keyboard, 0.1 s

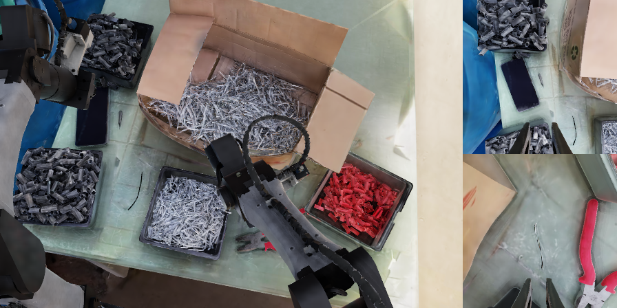R 54 842 252, 18 95 24, 47 13 -87, 17. L -275 693 422, 13 89 43, 96 0 -27, 24. Camera 896, 0 92 39, 100 0 0

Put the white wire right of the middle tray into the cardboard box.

R> a1
